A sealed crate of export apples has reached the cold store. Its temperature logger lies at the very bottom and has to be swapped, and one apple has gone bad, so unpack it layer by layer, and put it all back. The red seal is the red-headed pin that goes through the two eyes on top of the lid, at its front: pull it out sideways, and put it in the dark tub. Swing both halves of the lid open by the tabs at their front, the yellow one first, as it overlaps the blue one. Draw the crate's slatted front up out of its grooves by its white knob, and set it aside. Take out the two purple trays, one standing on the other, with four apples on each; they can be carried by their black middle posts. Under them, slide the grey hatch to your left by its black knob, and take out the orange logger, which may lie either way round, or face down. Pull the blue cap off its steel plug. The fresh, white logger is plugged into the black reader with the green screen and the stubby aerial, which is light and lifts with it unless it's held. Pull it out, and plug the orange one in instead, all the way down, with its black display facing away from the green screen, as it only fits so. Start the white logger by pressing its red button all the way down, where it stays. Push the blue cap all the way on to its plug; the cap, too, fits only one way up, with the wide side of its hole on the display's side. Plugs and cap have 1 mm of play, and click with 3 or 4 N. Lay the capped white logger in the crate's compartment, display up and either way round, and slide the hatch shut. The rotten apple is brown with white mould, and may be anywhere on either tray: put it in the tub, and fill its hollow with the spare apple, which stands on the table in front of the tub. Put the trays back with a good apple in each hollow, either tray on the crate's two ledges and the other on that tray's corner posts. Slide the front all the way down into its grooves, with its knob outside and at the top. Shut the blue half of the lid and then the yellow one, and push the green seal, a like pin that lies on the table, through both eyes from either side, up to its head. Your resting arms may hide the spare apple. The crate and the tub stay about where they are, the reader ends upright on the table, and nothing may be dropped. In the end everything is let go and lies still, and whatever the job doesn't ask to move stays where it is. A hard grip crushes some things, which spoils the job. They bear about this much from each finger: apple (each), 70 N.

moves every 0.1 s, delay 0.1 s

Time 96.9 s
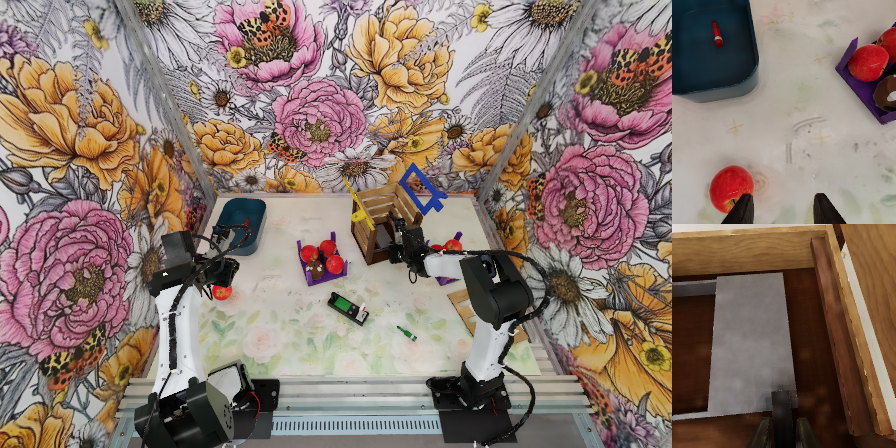C550 R552713402483568572597500523016 L428672355517575564597499475036

R473501491500494500500
R478501492500495500500
R481501493500495501500
R484501494499496501500
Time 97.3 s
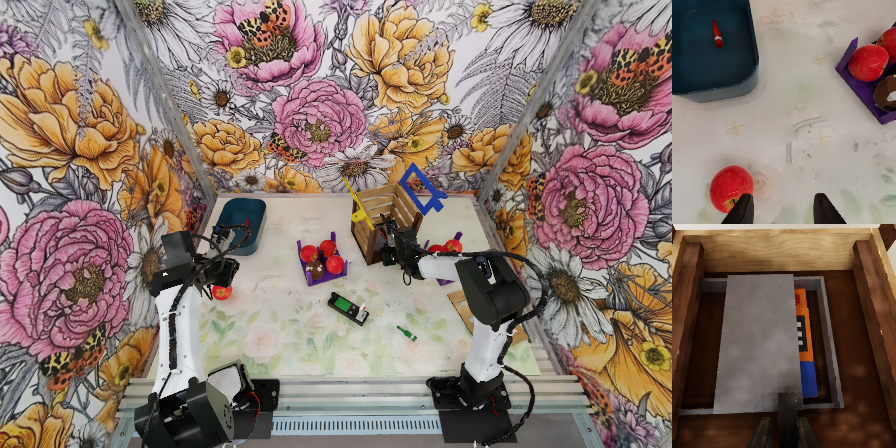C550 R546713400480568571596500528016 L428672355517575564597499475036

R485501494499496501500
R486501495499496501500
R485501494499496500500
R485501494499496500500
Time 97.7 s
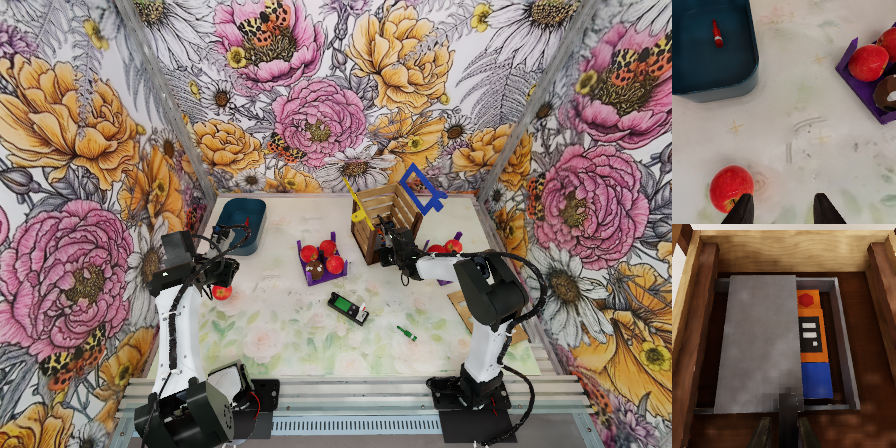C550 R544713400479567571596500529016 L428672355517575564597499475036

R486501494499496500500
R489502494499497500500
R492502495
R493502495
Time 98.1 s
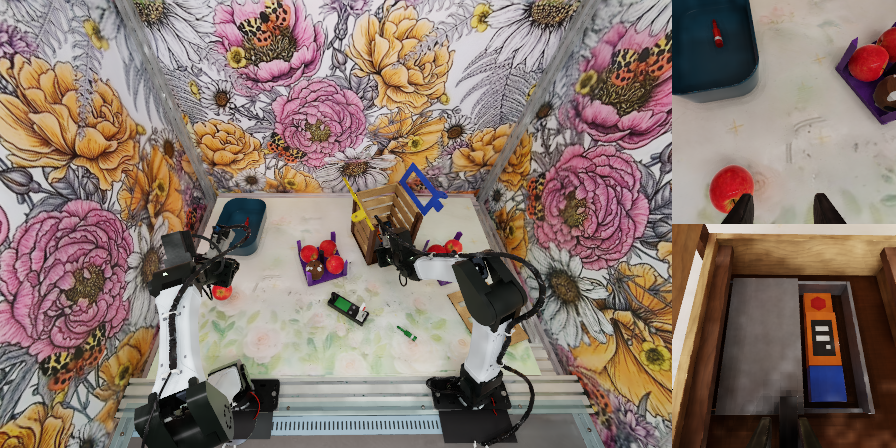C550 R541713399477567571595500531016 L428672355517575564597499475036

R493502495
R493503495
R494502496
R497502497
R499502498
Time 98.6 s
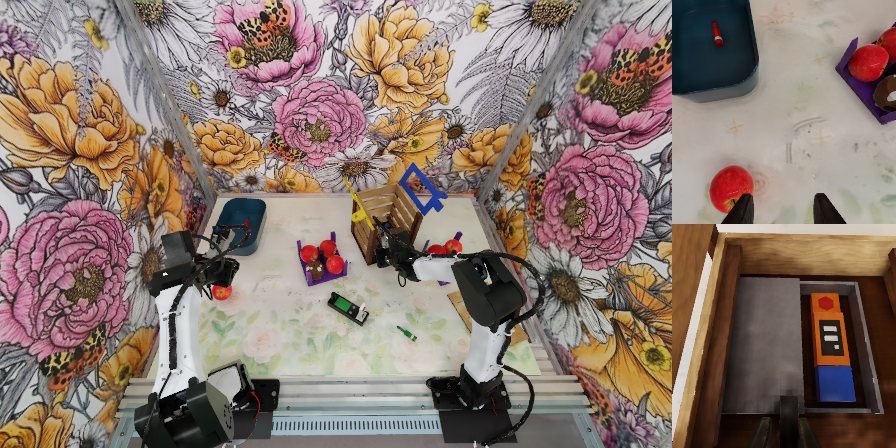C550 R540713399477567570595499532016 L428672355517575564597499475036

R499502498
R500502498
R500502498
R500502498
R500502498
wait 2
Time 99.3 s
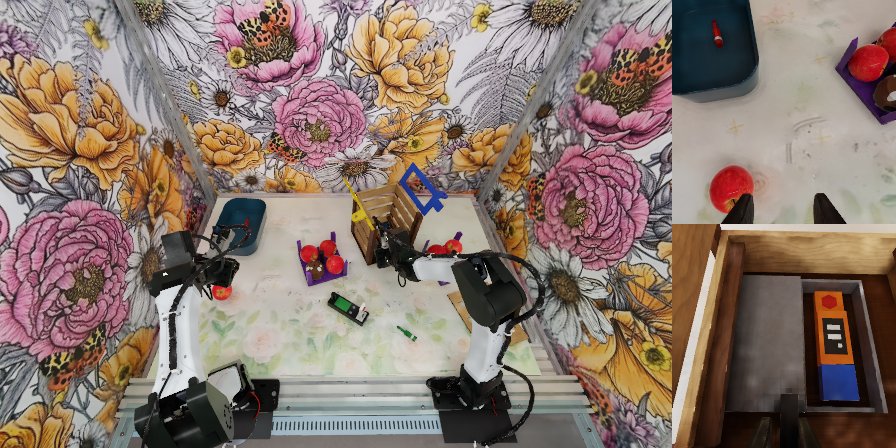C550 R540713398476568570595500532016 L428672355517575564597499475036

R504501501
R507501502500502500500
R507501502500501500495
R506501502500501500495
R504501501500501500493
R503501501500501500495
